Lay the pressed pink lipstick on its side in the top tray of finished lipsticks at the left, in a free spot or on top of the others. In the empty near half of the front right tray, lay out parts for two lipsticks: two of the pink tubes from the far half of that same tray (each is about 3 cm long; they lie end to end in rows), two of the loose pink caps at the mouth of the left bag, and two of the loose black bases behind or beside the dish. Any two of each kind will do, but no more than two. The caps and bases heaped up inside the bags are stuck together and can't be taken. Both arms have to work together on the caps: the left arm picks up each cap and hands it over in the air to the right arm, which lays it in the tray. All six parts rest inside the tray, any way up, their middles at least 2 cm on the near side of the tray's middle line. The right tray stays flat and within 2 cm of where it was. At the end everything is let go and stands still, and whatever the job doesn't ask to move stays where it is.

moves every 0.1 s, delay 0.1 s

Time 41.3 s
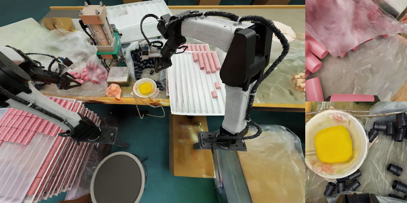C562 R499612354450586493490502599026 L397620345550578537566493425041

R527472485504506503490 L539476493506506493490
R530477482503506503490 L541477493506506492490
R538483472501507502490 L550477490506507491490
R529481481502506502490 L539477492506505492490
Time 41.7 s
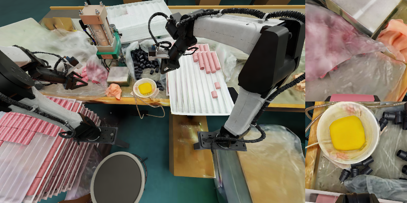C562 R507609347450586494494503600026 L409617343557575535559493420041

R527482483504505503490 L538477492505504492490
R529486480503504503490 L540477492505504491490
R537492471501504502490 L549477490504505491490
R528489480503503502490 L537478492504503492490
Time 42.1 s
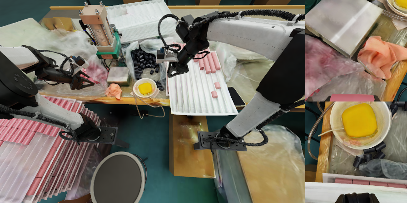C562 R517608340449586495498504600026 L423613341564570532552492415041

R527491480504502502490 L536478493505502492490
R528496477503502502490 L538479493505503491490
R536501471502503501490 L546478492505505491490
R527497480503502502490 L534479496506503493490
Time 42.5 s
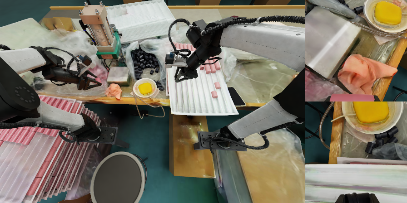C562 R524608334449586496500504600026 L433611338568567529547490412041

R526497480504502502490 L532479498507502492490
R527501477503501502490 L535479498507502492490
R534506470502502501490 L544478496507504491490
R525501478503501501490 L532479498507503492490
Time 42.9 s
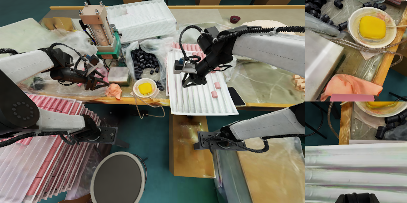C562 R532611328448586498502504600026 L444608336573563526541490409041

R519505482503501501490 L530478500507502492490
R516512483 L534479499507502491490
R519520481 L543478496508505490490
R514512488502502501490 L532478499508503491490
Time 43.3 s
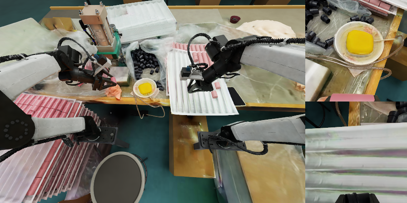C562 R539616321449586497503506600026 L457605332578558522534490406041

R508509495504501502490 L530477502508502491490
R503509499505501502490 L534477502508503491490
R503514499504501502490 L543475498508505490490
R503509499504501501490 L531477501508503492490
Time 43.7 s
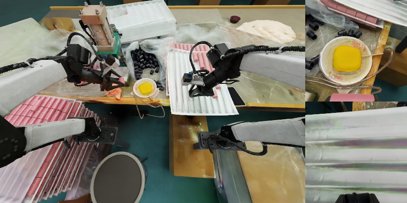C562 R541621319448586497503505600026 L468602330583553517527489404041

R503503500504501501490 L529476504509501491490
R503499501503501501490 L533476504509502491490
R503499499 L541475500510504491490
R503499497 L529476504510502493490
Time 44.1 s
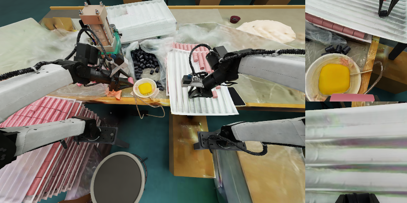C562 R540622320448585499503503600026 L480600327587548512520488403041

R503498497501502501514 L528476507511500492490
R504498497501502501512 L532476507511501491490
R504498496501502501509 L541475503511504490490
R504498496 L531478506510502492490
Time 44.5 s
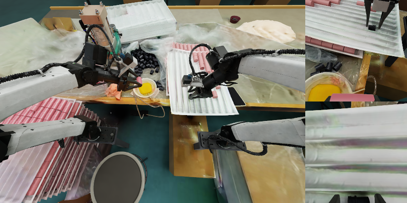C562 R540622320448585499503503600037 L490596325590543508513491401041

R504498496 L531480510510500492490
R504497496 L535480511510500491490
R504497496 L538481509510501491490
R503482497 L537483512510500491490
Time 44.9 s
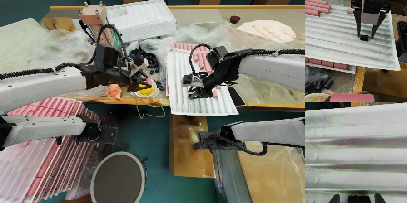C562 R541622320447585499503503600037 L499597324591541504509491401041

R502467497 L535482516511498491490
R502465498 L527480517511497491490
R497460499498505502500 L518475517511497491490
R494463496492508503500 L510469517512496491490
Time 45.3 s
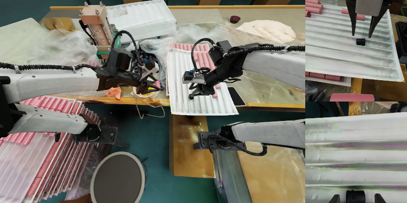C562 R540614322447585502503500600037 L508601324592540503507490401041

R491469495486513505500 L508469515511497492490
R489476495482517506500 L507471513510498493490
R486485493477520507500 L506472512510498493490
R484488494475521507500 L506472512509498493490
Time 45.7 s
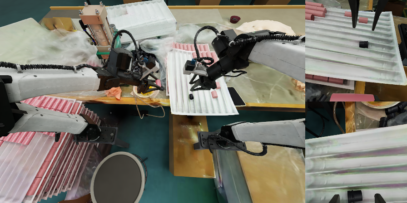C562 R538607323443582501513509599037 L508601324592539504508492401041

R482486497476521508500 L506472512509498493490
R481484499477522508500 L506472512509498493490
R482484499477522509500 L507472512510498493490
R482484499477522509500 L507472512510498493490
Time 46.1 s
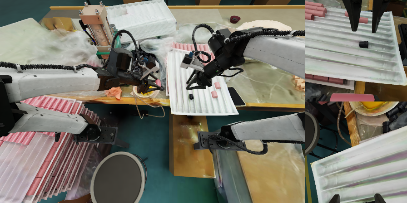C562 R533605324436576495532532589037 L508600325592539505508492401041

R482483501478522509500 L506475510509499493490
R482482503478522509500 L504478508507499494490
R481480506479521509505 L504479507507499494490
R481479508480521509505 L504480507507499495490
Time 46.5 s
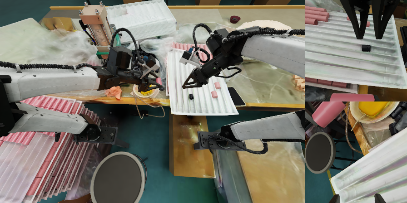C562 R530603323430571493544551574038 L509599326592538506509494401041

R481478509480521509500 L504480507507499495490
R482477509481521510500 L503480506506499495490
R483476509481522510500 L504480506506499495490
R484475510481522510500 L503480506506499495490
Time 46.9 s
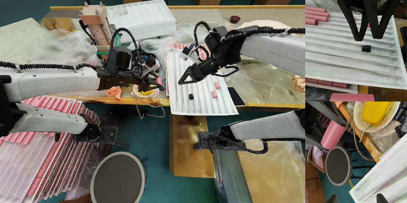C562 R526600325424564494552567553042 L509599326593537506509494401041

R485475508481521510500 L503480506506499495490
R486475507482521510500 L504480506507499495490
R485476505483520510500 L504480506507499495490
R485477504484519509500 L503480506507499495490
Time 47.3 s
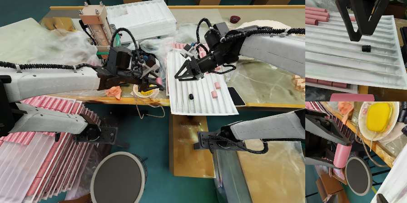C562 R521596328418557499555580525042 L509599326592538506509494401041

R487482502487515508500 L503480506507499495490
R489488502491512506500 L504480506507500495490
R490493501494509505500 L503480506507500495490
R490495500497507504500 L503480506507500495490
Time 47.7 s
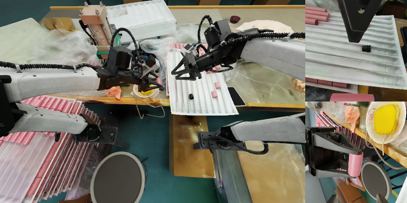C562 R518594329415553503553585507042 L509599326592538506509494401041

R490494501499505504500 L503480506507499495490
R491494501500505503500 L504480506506499495490
R493494502501505503500 L503480506506500495490
R496494501501504502500 L503480506507500495490
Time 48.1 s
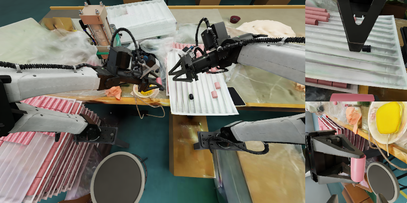C562 R516595329414551503551586502042 L509599326592538506509494401041

R499493502502503502500 L504480506507500495490
R500492502503503501500 L503480506507500495490
R500492501504502501500 L503480506506500495490
R500492501504502501500 L504480506507499495490
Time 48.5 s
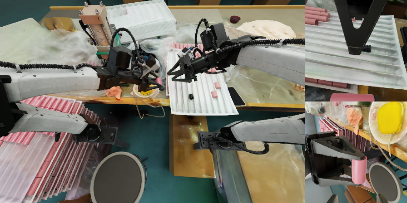C562 R515595329414551503551586500042 L509599326592538506509494401041

R500493501504502501500 L504480506507499495490
R500493501504502501500 L503480506507500495490
R500493500504502501500 L503480506507500495490
R500493500503502501500 L504480506506500495490
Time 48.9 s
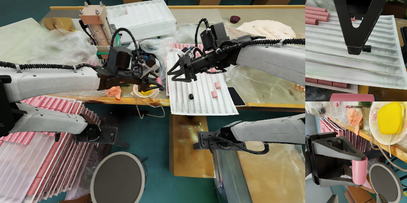C562 R515595329414550504551586500042 L509599326592538506509494401041

R501493500503502501500 L504480506507500495490
R500493500504502501500 L504480506507500495490
R500493500504501501500 L503480506507500495490
R500493500504501501500 L503480506506500495490
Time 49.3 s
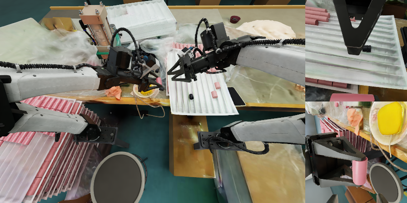C562 R515595329414550504550586500042 L509599326592538506509494401041

R501493499503501500500 L503480506506500495490
R501493499504501500500 L503480506506500495490
R501493499504501500500 L504480506507500495490
R500493499503501500500 L504480506507500495490
R501493499504501500500 L503482505506500495490
R501493499504501500500 L502484504505500496490
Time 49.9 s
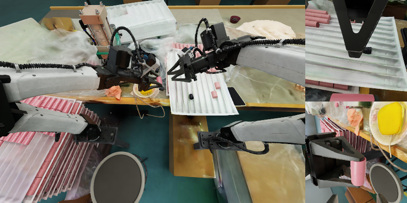C562 R515595329414550504550586500042 L509597326593537507509495401041

R501493499503501500500 L502485504505500496490
R501493499503501500500 L502485504505500496490
R501494499503501500500 L502485504505500496490
R501493499503501500500 L502485504505500496490
R501493499504501500500 L502485504505500496490
R501493499504501500500 L502486504505500496490
R501493499503501500500 L501489502504500497490
R501493499504501500500 L500492501503500498490
